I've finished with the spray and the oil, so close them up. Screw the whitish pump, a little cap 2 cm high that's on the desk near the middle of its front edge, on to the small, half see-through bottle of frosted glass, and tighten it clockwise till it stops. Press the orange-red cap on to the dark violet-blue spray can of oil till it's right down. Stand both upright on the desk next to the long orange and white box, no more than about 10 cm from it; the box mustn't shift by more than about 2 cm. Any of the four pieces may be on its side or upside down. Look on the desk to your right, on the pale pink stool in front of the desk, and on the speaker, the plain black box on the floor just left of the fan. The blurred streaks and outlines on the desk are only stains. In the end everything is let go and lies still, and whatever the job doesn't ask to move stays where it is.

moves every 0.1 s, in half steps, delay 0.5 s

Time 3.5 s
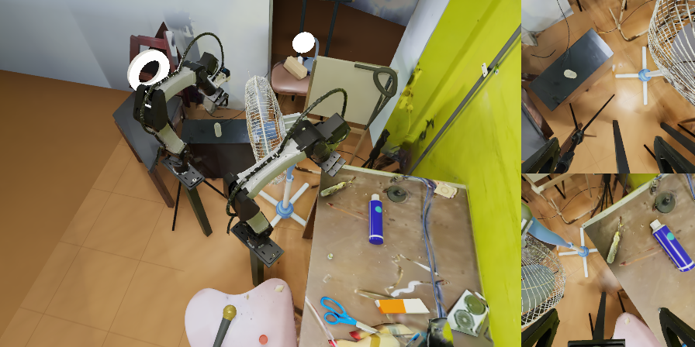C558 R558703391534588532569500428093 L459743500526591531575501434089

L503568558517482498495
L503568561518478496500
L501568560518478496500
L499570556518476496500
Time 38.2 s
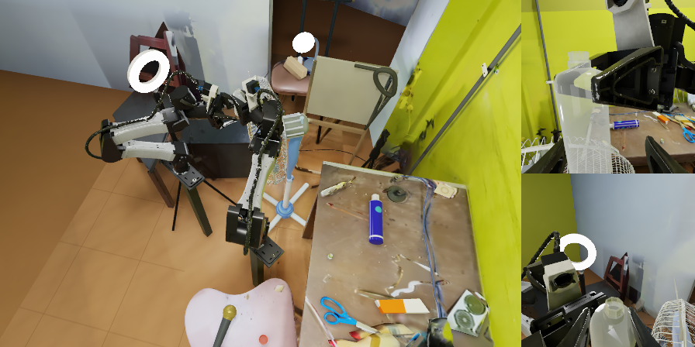C558 R484669436437495577577501563035 L487682429594477475475503403072

L503504505
L503504502
L503506500
L503506500
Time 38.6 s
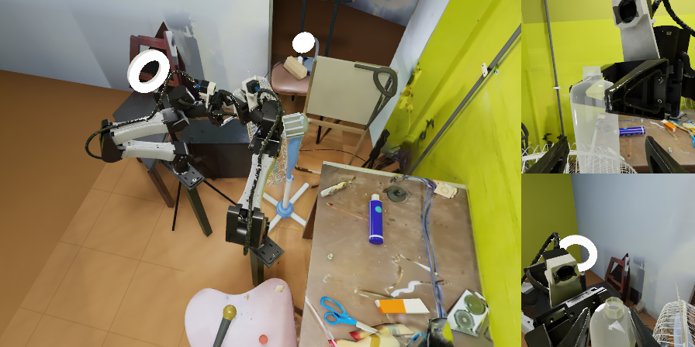C558 R483668436436494577577502564035 L487680431594473479480504402072

L501506498
L501506498
L501506498
L501504498
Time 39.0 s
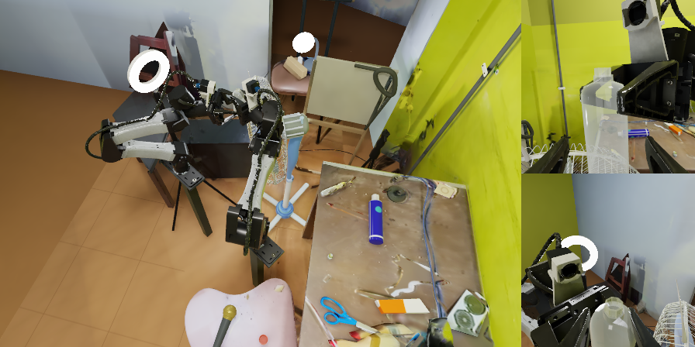C558 R483668436436494577577502564035 L487680432594472482482503402072

L501504498
L501504498
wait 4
L505502497497500498491
L509506495492500497491
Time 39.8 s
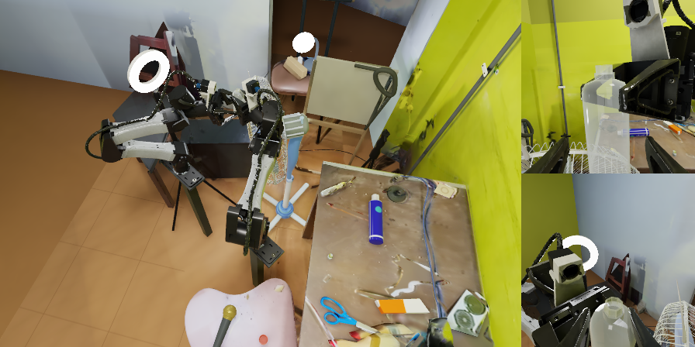C558 R483668435436494577577502564035 L487680432595473482482502402072

L508504496492500497481
L503494505495496493485
L497484508497494490492
L495482506499496492500
L495484506499496492500
L495484506501496493500
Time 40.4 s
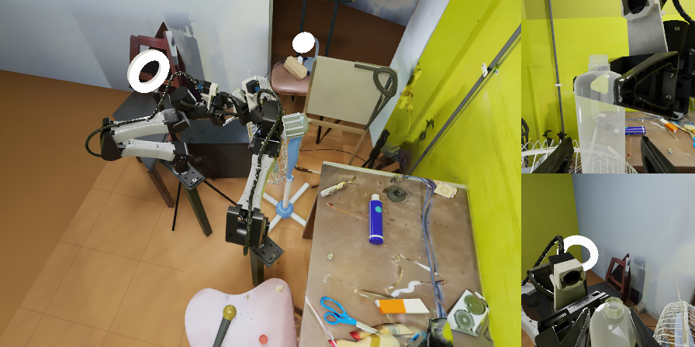C558 R483668435436494577577502564035 L489683430595475480479499402057

L495486503499498494460
L498492503500498497460
L497494500500498497464
L497494498501500498463
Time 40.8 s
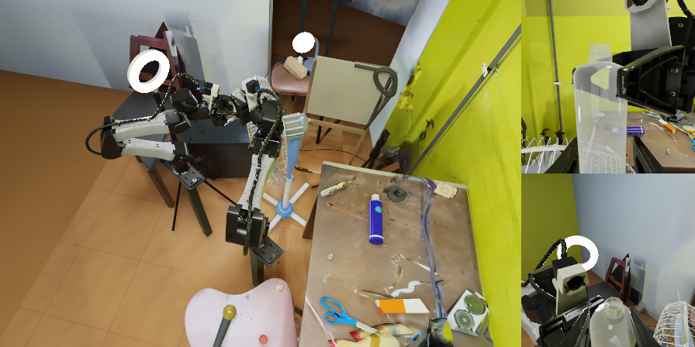C558 R483668435436494577577502564035 L489683430595474481480498402050

L497494500501500498463
L496494502
L498494499
L498494499
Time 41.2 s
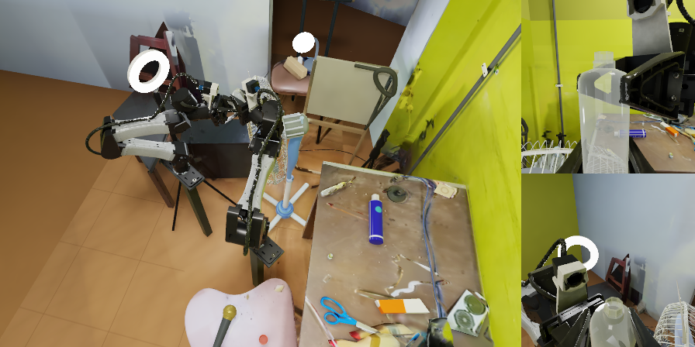C558 R483668435436494577577502564035 L489682431594472482481499402037

L498494499
L498494499
L498494499
L498494499
L498496499
L498496499
L498496499
L498496499
L498496499
L498496499
R499500502499500502538 L498496499
R499500502499500502538 L498496499
R502502501499500502532 L498496499
R500506503
R500506503
R500506503
R500506503
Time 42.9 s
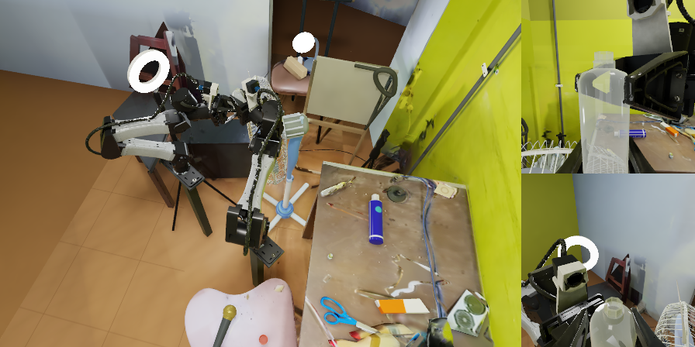C558 R483667435436494576577501564070 L488682431594472482481499402037

R522504482499500504500
R544502463499502507500
R556510442498502509500
R546520429494498511500
R533538426486498514500
R526550429479500517500
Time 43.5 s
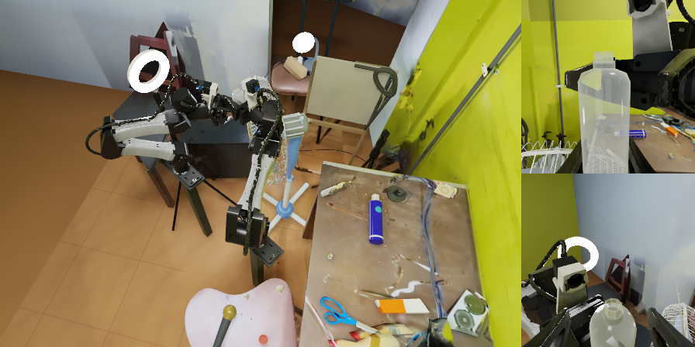C558 R484667435436493577577501564071 L488681431594472482481499402037

R521566438470506525500
R522578446465512531500
R524592460462518539500
R528600474458522543500
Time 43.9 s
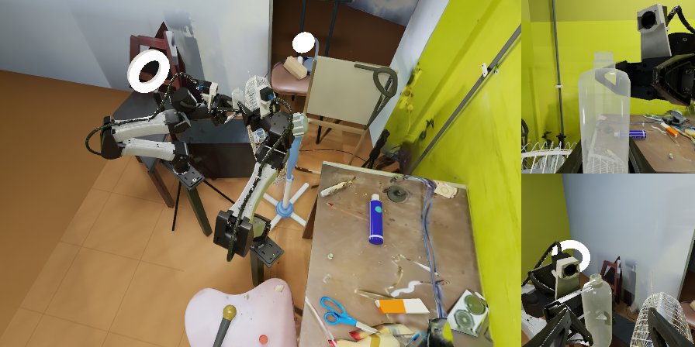C558 R496667425444490582582504557071 L488681431594472482481499402037

R535606484457524545500 L497516478509508512490
R543608491457528548500 L495532455517516521490
R549610493458534546500 L488552447525522533490
R550610491460536545500 L486572446529526541490
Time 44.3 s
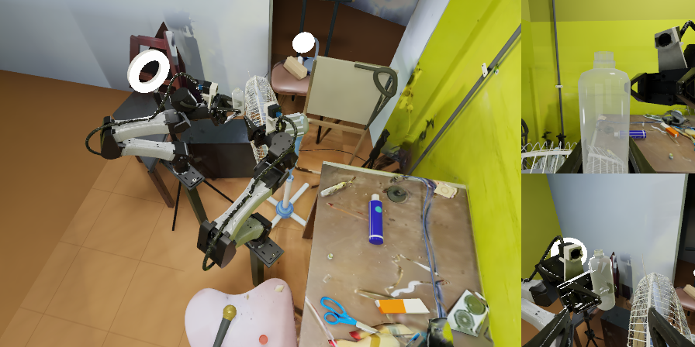C558 R500673414453492588587515548071 L488681431594472482481499402037

R554608489461536540500 L485590458532526546490
R558610487461538540500 L484604465533526549490
R559610483460538537500 L479618471536526548490
R557610479462536536500 L474622472536530548490
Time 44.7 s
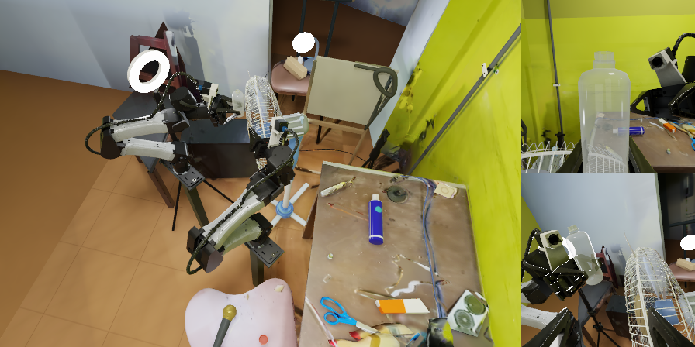C558 R505685411467499594588536531071 L487682426594477475475503403037

R558606472464536533500 L469622471537532547490
R558604469464534533500 L468622470535532546490
R556604465464534536500 L468618472531532548490
R553602462465532538500 L468614480530530549490
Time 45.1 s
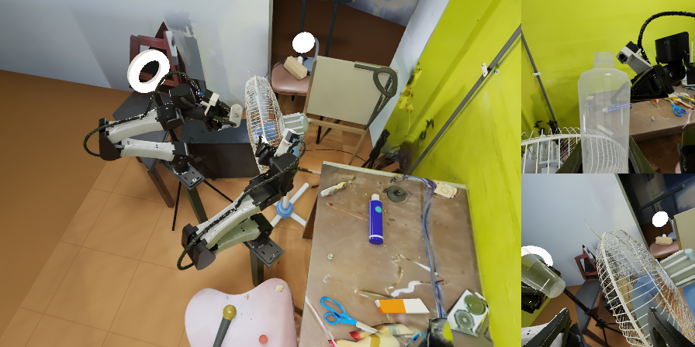C558 R514697409487511598583555505071 L484691421593499463463514408037

R549594457466532537493 L473586486522524540490
R546586455469532536493 L475564490514518531490
R541578451470530535493 L476542489507512521490
R538570449471528533500 L482526491503508512490
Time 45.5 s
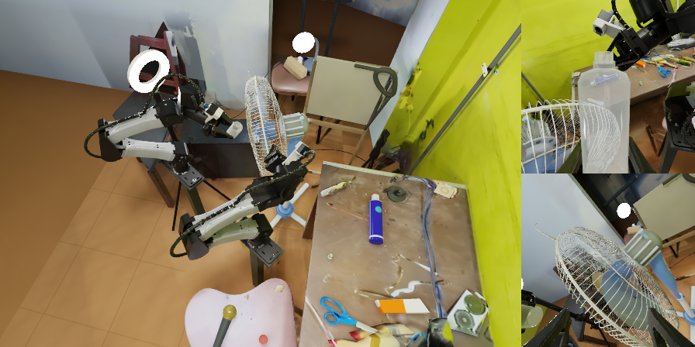C558 R525708404506525597573565478071 L481706418585525454449521417037

R536566444472528532500 L485518493500506510490
R533564442474528533500 L489516494498504509490
R531564441473526535494 L489514494497504508490
R530560440473526535494 L491514495497502508490
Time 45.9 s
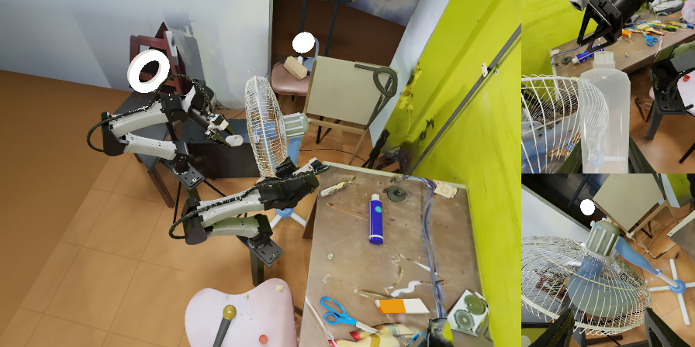C558 R536721397519543588553572454064 L479715418576543451439521423037

R528558438473526535494 L494512495498502506490
R527556437473526535500 L495508496
R525552436472526536500 L497506498
R525550433472526536500 L498504496
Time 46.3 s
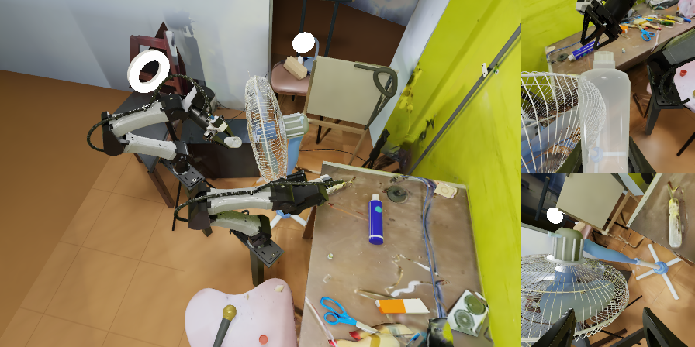C558 R544731387527558577530571437059 L478716417575545451438521425037

R524546430472528536494
R521544428472530536494
R520542426470532538494
R518542425470534538500
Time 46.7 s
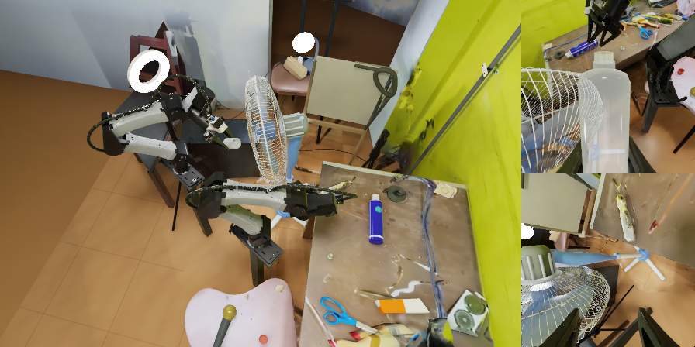C558 R551739377527572564506565424054 L478717417573546450437519425037

R517542424469534539500
R514542422469534539500
R513542419469536539500
R510542419469536536500
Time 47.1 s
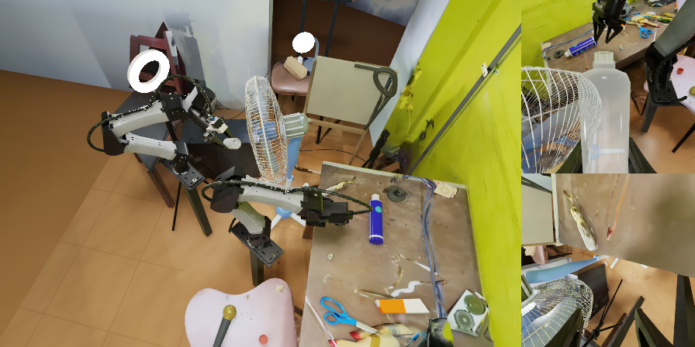C558 R558746366524585548484552416047 L478717417573546450437519425037

R508546419469534536500
R504546424468532534500
R496536443476524527500
R493534454480520522500
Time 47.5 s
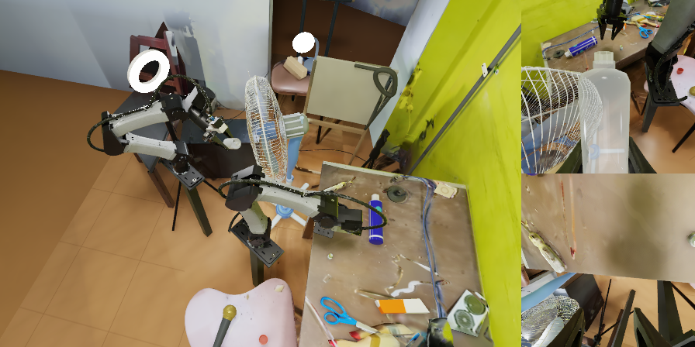C558 R564751353517594530463534414046 L478717417573546450437519425037

R494532459484516518500
R497534462486516517500
R495534468488514516500
R495524478492510514500
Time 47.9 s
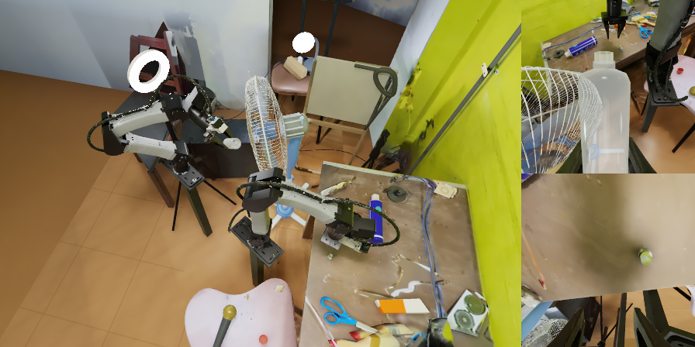C558 R568757342507599513446515417046 L478717417573546450437519425037

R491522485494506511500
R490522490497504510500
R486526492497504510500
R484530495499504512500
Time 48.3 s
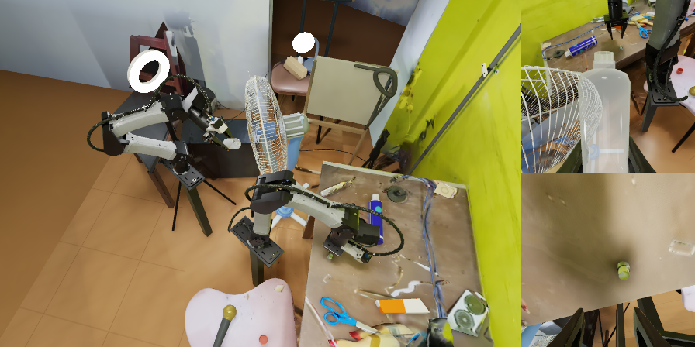C558 R569762336503600505439506421046 L478717417573546450437519425037

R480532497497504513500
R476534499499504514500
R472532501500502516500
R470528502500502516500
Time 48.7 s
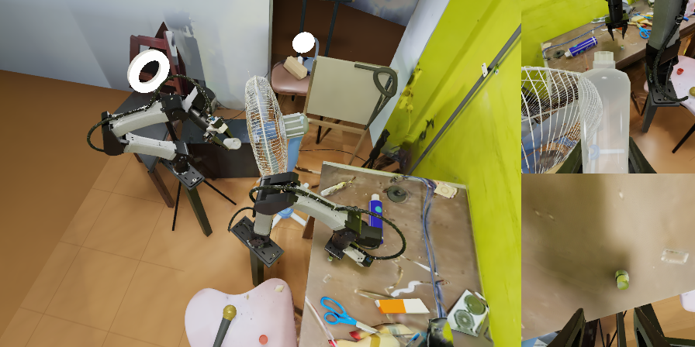C558 R570763334503600502437503422046 L478717417573546450437519425037

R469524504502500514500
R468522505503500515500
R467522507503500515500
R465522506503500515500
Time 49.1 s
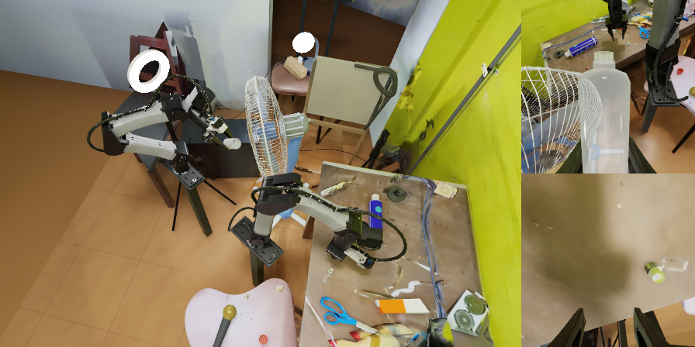C558 R572765333504600500436503423046 L478717417573546450437519425037

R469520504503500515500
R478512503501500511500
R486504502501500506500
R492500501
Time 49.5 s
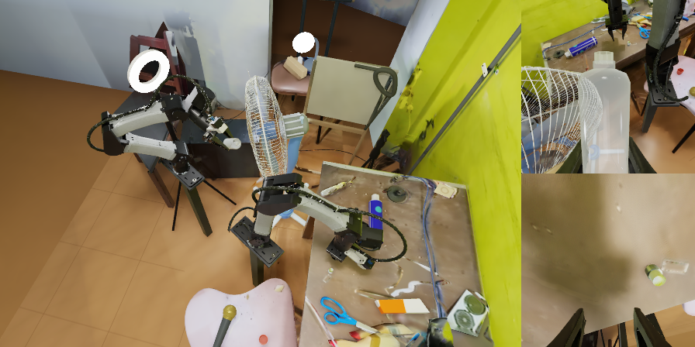C558 R572765333504600500436502423046 L478717417573546450437519425037

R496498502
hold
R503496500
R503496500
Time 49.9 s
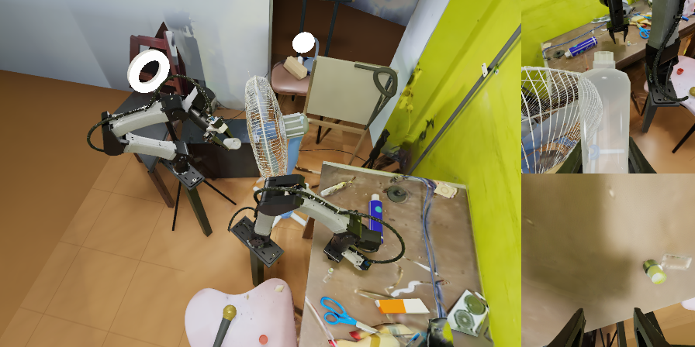C558 R569768333499600501435500424046 L478717417573546450437519425037

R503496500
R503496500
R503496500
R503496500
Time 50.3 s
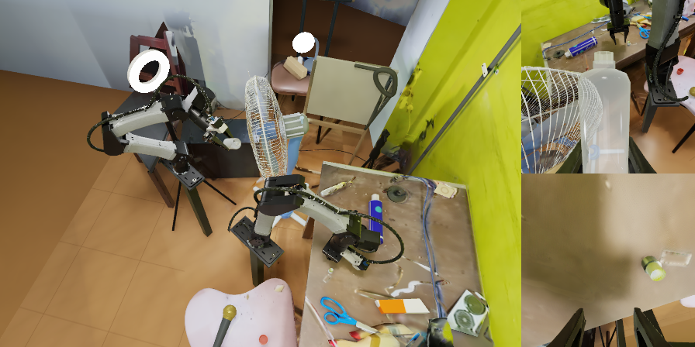C558 R568768333498600501435499424046 L478717417573546450437519425037

R503496500
R503496500
R500498477500506500500
R497498459500512500500
R496500451500514500500
R502500466500508500500
R505502474500504500500
R506504477500502500500
R507506475500502500500
R508508473500504500500
R509508476
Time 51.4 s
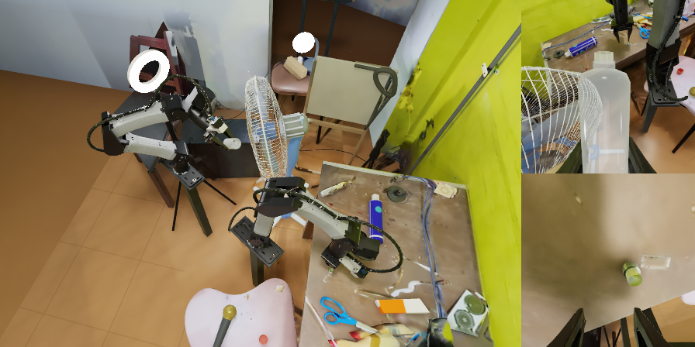C558 R566768327498600501429499430046 L478717417573546450437519425037

R510510477500502500500
R510510477500502500500
R512508479
R514508483
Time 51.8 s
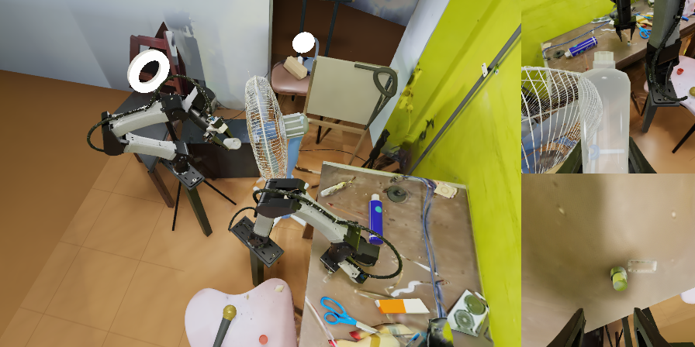C558 R565768324498600501427499432046 L478717417573546450437519425037

R516506487
R515506491
R515506491
R515506491
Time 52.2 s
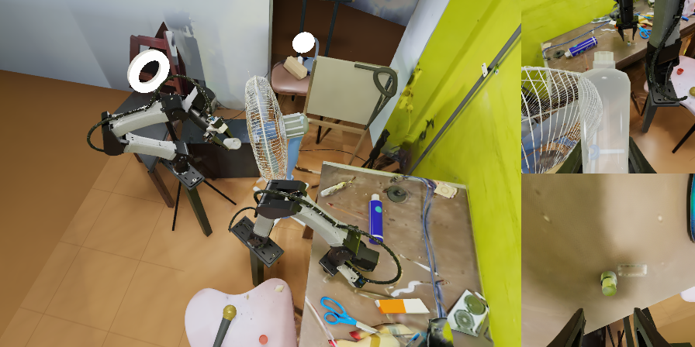C558 R564769322497600501425499434046 L478717417573546450437519425037

R515506491
R512504494
R507502498
hold
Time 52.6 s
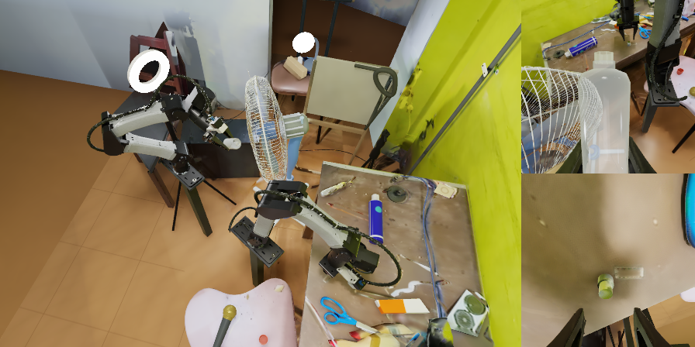C558 R564769321497600501425499434046 L478717417573546450437519425037

hold
hold
hold
R501512498
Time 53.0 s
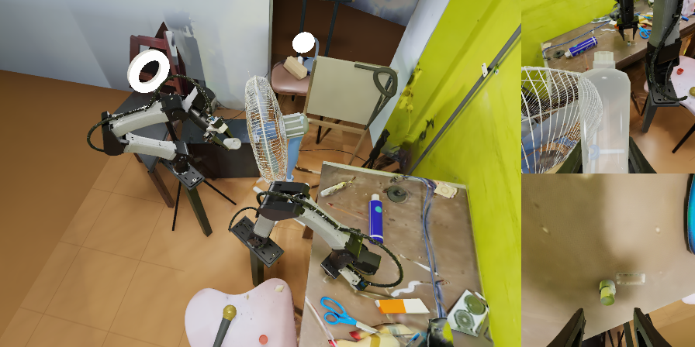C558 R566769320498600501426499433046 L478717417573546450437519425037

R501522498
R504526498
R500526500
R494526501
R490526503
R486528504
R485530506
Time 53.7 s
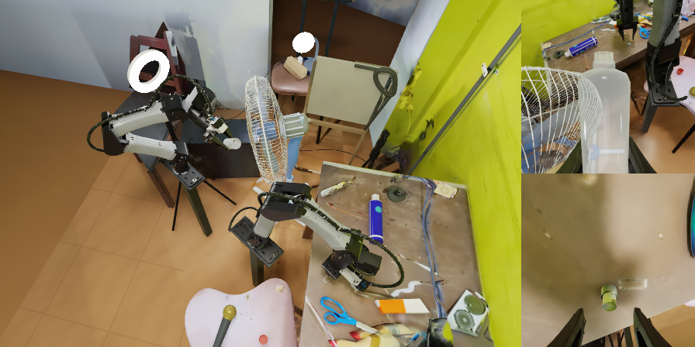C558 R567771320498600501426499433046 L478717417573546450437519425037

R485526506
R485520506502502504491
R485514506502502504491
R485512506502502504495
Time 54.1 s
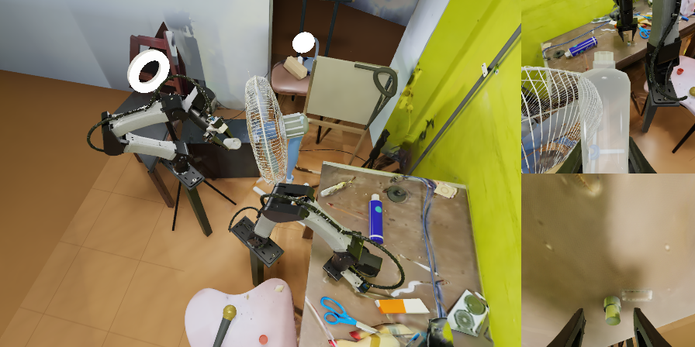C558 R568773319499600500426500433046 L478717417573546450437519425037

R484512508
R484512508503502505500
R485510506
R492506504503502502492
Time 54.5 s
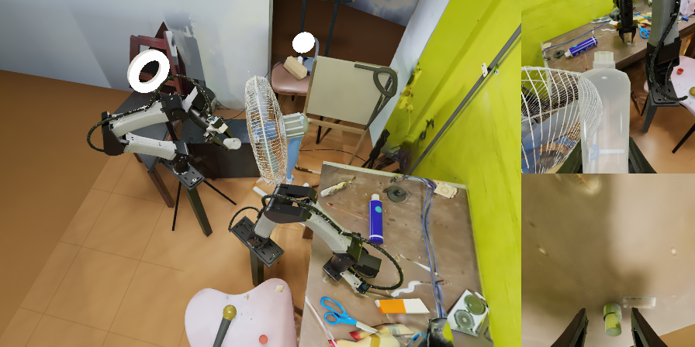C558 R569775319500600500426500433037 L478717417573546450437519425037

R495502503502502501492
R498502503
hold
hold
